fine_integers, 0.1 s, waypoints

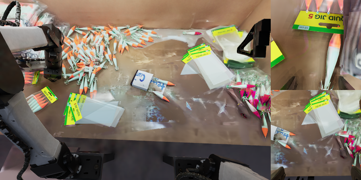R 273 -274 311, 45 -1 -89, 0 -100 1, 93. L 368 409 20, -7 50 -87, 97 22 5, 60. Camera 56 -1 549, 42 4 -91, 4 -100 -2
27251,-27390,31123,30486,-27,7298,9320,36759,40902,1972,-16832,-21364,-5108,5978

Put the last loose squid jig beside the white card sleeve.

27242,-27381,31123,30489,-27,7297,9320,36474,40750,1481,-16859,-21321,-4930,5139
